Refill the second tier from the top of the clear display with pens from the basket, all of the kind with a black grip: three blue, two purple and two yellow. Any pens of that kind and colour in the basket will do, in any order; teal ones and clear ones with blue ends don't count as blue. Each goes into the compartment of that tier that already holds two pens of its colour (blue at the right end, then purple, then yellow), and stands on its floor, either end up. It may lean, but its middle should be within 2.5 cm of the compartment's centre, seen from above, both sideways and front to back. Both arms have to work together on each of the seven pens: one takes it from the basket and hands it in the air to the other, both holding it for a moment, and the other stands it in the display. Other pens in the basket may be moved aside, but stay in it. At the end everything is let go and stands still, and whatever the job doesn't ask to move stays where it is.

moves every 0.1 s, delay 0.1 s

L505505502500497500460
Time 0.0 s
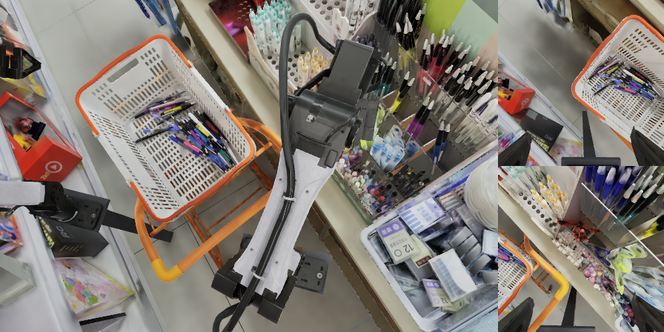C571 R517651320512586549597498478092 L347653363511589544597501475092

L510509504500494499460
L522521502498488497460
L530529499496482495463
L539537495494476492474
L542539495493472490492
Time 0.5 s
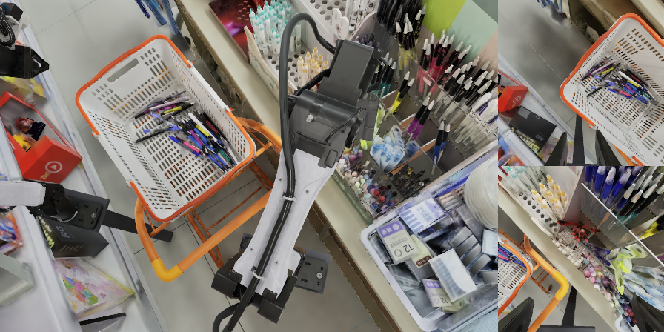C571 R517651320512586549597498478092 L358663365511591541598496482016

L545542494492468489500
L547546496491466489500
L551553497488464489500
L552556496488463489500
L554558497488462488500
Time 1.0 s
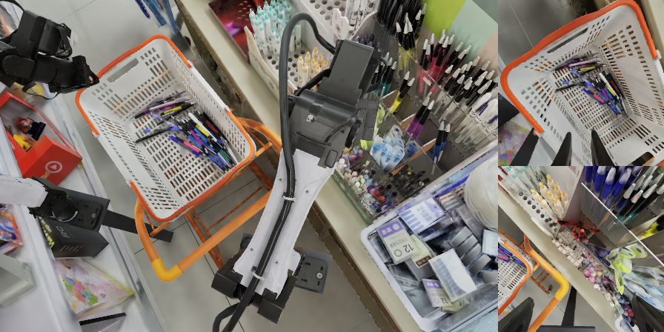C571 R517651320512586549597498478092 L379680364512593534598483512016

L555559496489462488500
L551563497490465488500
L546568496490468488500
L536573495492473489500
L529577493493478490500
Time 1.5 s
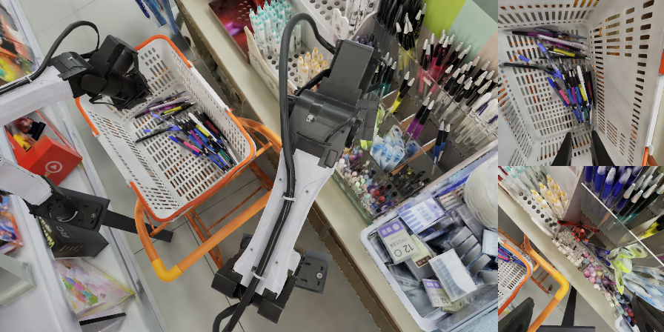C571 R517651320512586549597498478092 L403706365516594530582470548016

L516582488493485493500
L507584485493490495500
L495579483493494500500
L489572483493497502500
L489557490493498504500
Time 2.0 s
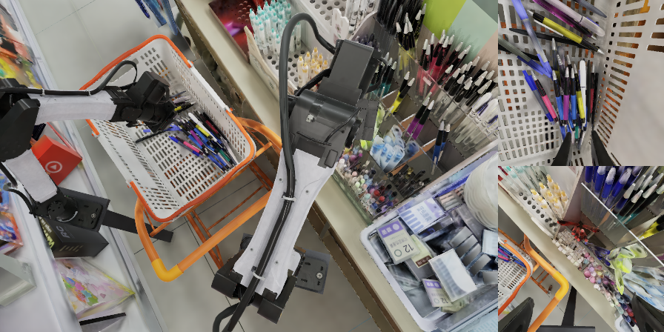C571 R517651320512586549597498478092 L409741364520593530571465562016

L490546496493497505500
L494532502495497503500
L500521509497497501500
L504508512499497499500
L506502511500498498500
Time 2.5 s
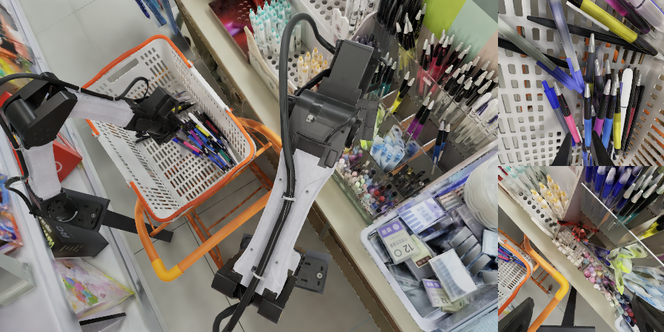C571 R517651320512586549597498478092 L405755361513597523572475565016

L505499507
L504500506
L504500506
L504500506
L503500504
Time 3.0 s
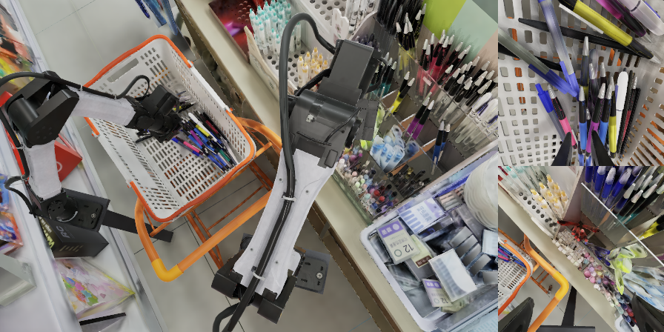C571 R517651320512586549597498478092 L406755363514596523571474565016

L501501502
hold
hold
hold
hold
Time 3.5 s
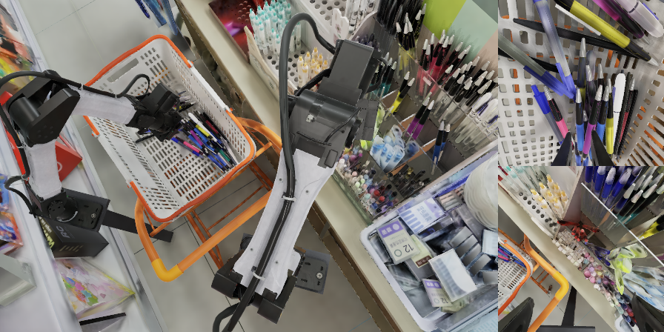C571 R517651320512586549597498478092 L406755363515596523571474566016

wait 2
L501513502498498502500
L502528504497497503500
L500525502497498503500
L497513499498499502500
L501500502
L503497503
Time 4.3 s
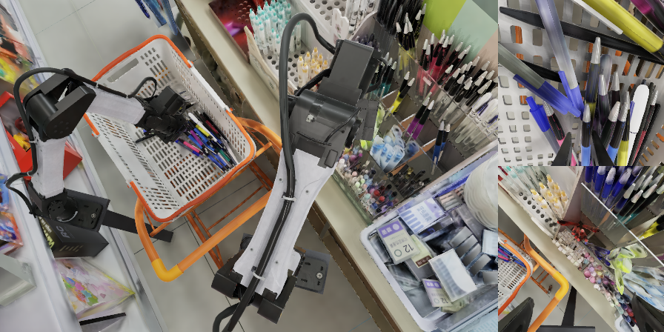C571 R517651320512586549597498478092 L407763364511597519570478568016

L501498502
L501498501
L501498501
hold
L501502501
L501506502500499501500
L501509503
L500512502499500502500
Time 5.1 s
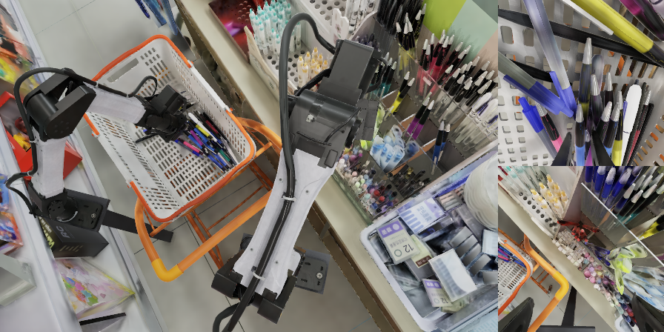C571 R517651320512586549597498478092 L408763365512597520570477568016

L498510499
L498507499
L498504500
L498504499
L498504499
L497504499
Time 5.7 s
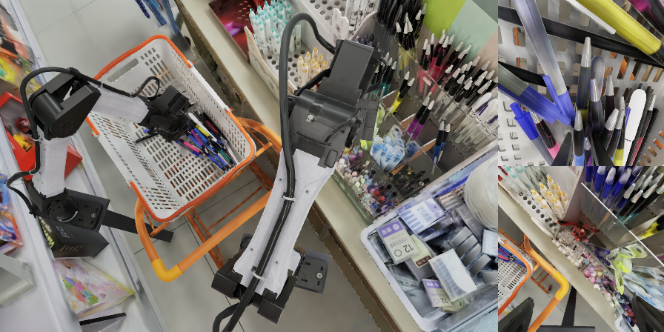C571 R517651320512586549597498478092 L408765365511597519570478568016

L498503499
L498502500
L498501500
hold
hold
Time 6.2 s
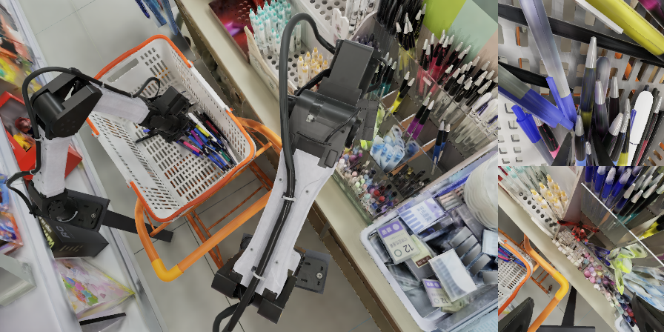C571 R517651320512586549597498478092 L408766365511598519570479569016

hold
L499500500500500500484
L499500500500500500484
L499500500500500501488
L499500500500500500488
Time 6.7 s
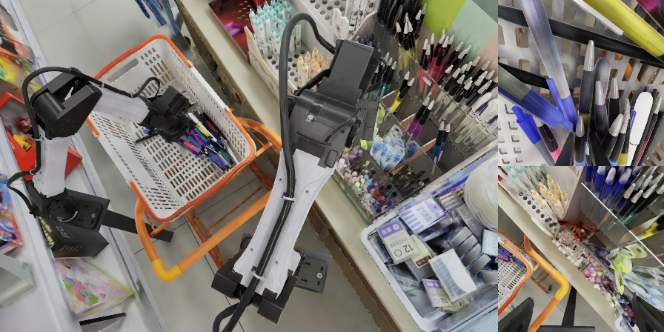C571 R517651320512586549597498478092 L408766365511598519570479569012

L500500500500500500488
R496495510508497500460 L495490494
R492491521516495499460 L490479488499500501490
R480491525524491500471 L490455484498500502490
R467492524527487502489 L495432486
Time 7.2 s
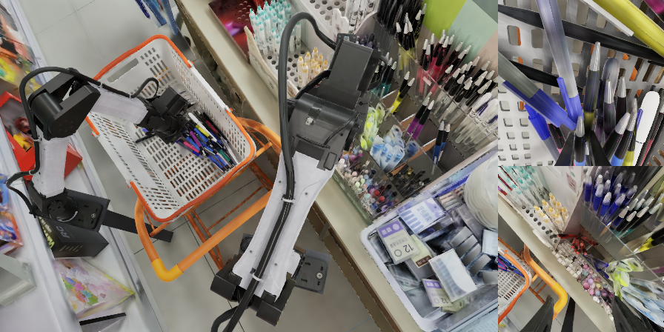C571 R517649327514577562598498480048 L403763361506599515570485570012

R457495520528485504495 L509412494501500496490
R452498519528485505500 L514405494501500494490
R450504515526485506500 L526404493497501489490
R449508512524486506500 L539402493495502482490
R449512509523487507500 L552403494490503471490
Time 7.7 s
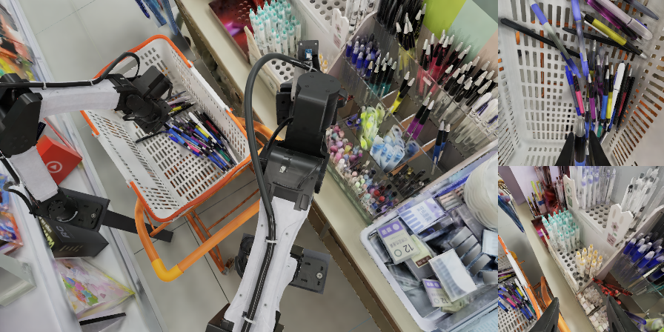C571 R501647337500542591600501500043 L404728359507599510570488570012

R450514507521489507500 L559405492485505464490
R451517504519490507500 L561418489480506459490
R453518502518491506500 L557429489476507457490
R456521500516494506500 L553439486474509457490
R458522499514495505500 L552446484473511458490
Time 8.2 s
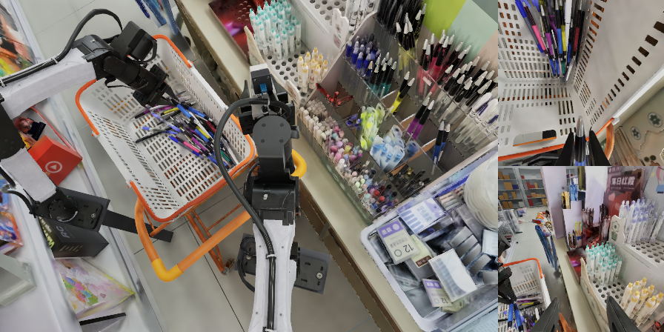C571 R478650339479506598598503521043 L424699361550586492563471572011

R462523499512496504500 L549456482472512461490
R465523499511497504500 L546458484473512462490
R467526500509498503500 L539459486477510466490
R469530501506498501500 L531461487479508471490
R472530506503499499500 L522467487481506479490
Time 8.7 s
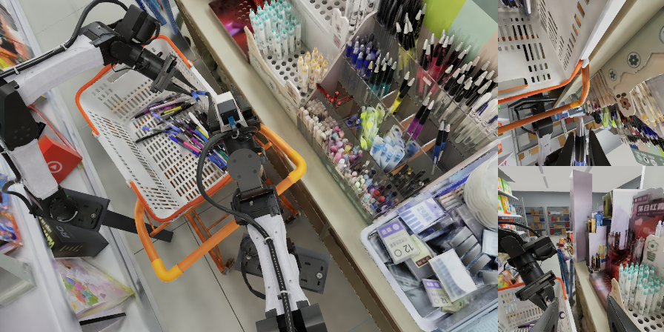C571 R459654338468481593594504533043 L440690359577555467558464573011

R472530510501499497500 L516473489484505484490
R473522517500500496500 L510479491488503489490
R474517522499500496500 L506482493491503492490
R482504522500501497500 L504485493493502495490
R487488520503501499500 L503487494495502495490
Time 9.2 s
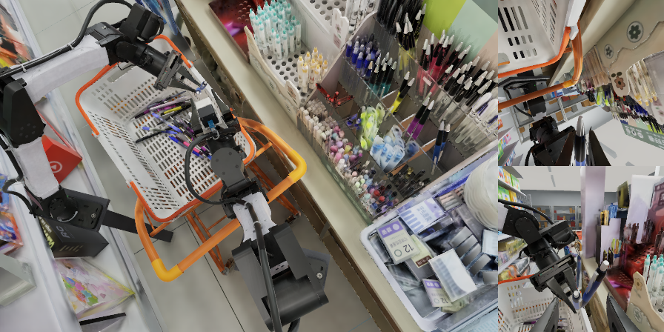C571 R448666344464485592593501536043 L443686358581543460556465575011

R493484512504501500500 L503488494495502496490
R495488507503501500500 L503489494496502496490
R496491503 L502490496497502496490
R497491502 L502493497498501497490
R497491502 L502495498
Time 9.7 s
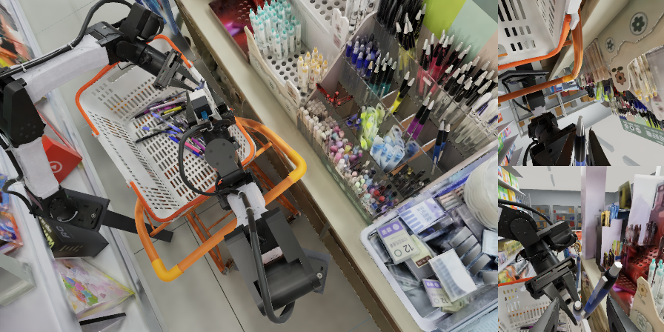C571 R447664347465484592593501536043 L444684357582540458556467576011

R497491503 L501497499
R498493502
R499497501
hold
hold
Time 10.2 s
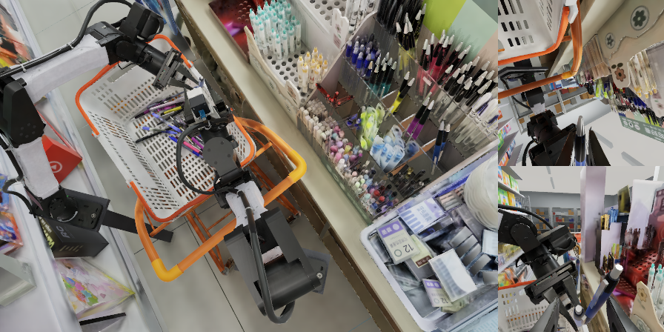C571 R446662347466482592594500535043 L444683357582538457555467576011

R503506492500500500509
R506512483500500500509
R512521472500500500505
R517528465
R515524469 L487507497502500506490
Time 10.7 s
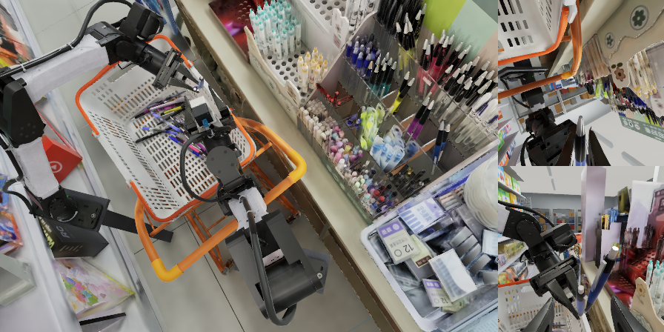C571 R448665342465480592594500535051 L444683357582538457555467576011

R512520475 L474514495502500510490
R508513485 L456521495508500514490
R506509490 L443524498516501514490
R505506493 L435527498521502518490
R504506493 L435529496524505521490
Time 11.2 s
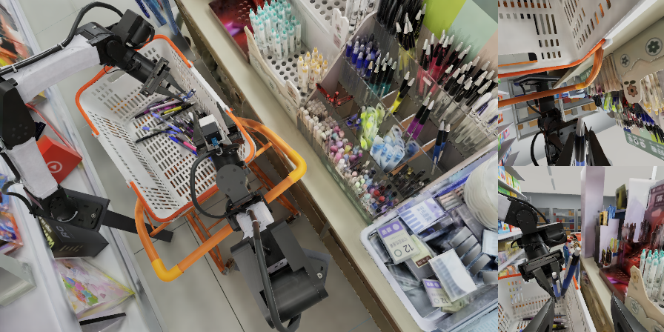C571 R450669337466481592594500535051 L428690354574554460560475576011

R504506494 L445531494524506525490
R504505494 L453531493524506528491
R503504496 L460530492523504530491
R502502497 L463529489522503532491
R502502499 L467528489521503533491
